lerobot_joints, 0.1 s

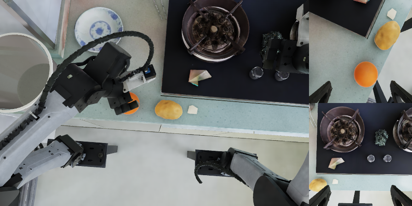R joints -12 78 98 -83 -7 -10, 283 -301 297, 46 2 -89, 0 -100 -2, 93. L joints -36 71 61 -58 10 28, 205 74 156, 19 -34 -92, -91 -41 -4, 93. Camera 49 -9 816, 18 1 -98, 7 -100 0
{"right_j1.pos": -12.0, "right_j2.pos": 78.3, "right_j3.pos": 97.7, "right_j4.pos": -82.8, "right_j5.pos": -6.5, "right_j6.pos": -10.2, "right_grip.pos": 100, "left_j1.pos": -36.2, "left_j2.pos": 71.5, "left_j3.pos": 60.8, "left_j4.pos": -58.2, "left_j5.pos": 9.6, "left_j6.pos": 28.3, "left_grip.pos": 100}

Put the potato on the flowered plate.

{"right_j1.pos": -12.0, "right_j2.pos": 78.3, "right_j3.pos": 97.7, "right_j4.pos": -82.8, "right_j5.pos": -6.5, "right_j6.pos": -10.2, "right_grip.pos": 100, "left_j1.pos": -41.2, "left_j2.pos": 75.3, "left_j3.pos": 59.0, "left_j4.pos": -53.5, "left_j5.pos": 11.9, "left_j6.pos": 31.1, "left_grip.pos": 100}
